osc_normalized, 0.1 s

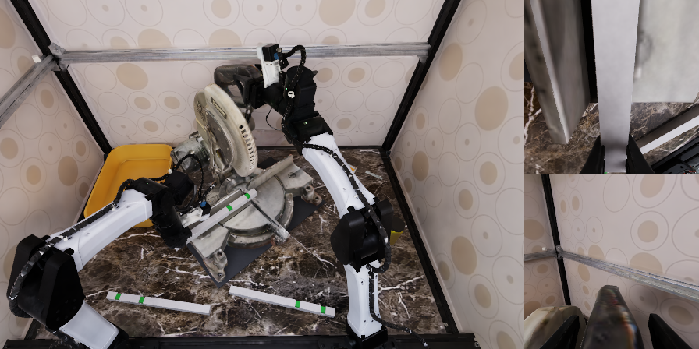R 556 -34 469, 76 64 11, 65 -76 -2, 64. L 266 172 120, 3 -3 -100, -77 -64 0, 20. Camera -129 -65 882, 64 0 -77, -1 -100 -1

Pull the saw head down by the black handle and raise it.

[0.003, -0.001, 0.000, 0.000, 0.000, 0.000, -0.24, 0.006, 0.000, -0.009, 0.007, 0.007, 0.003, 1.00]
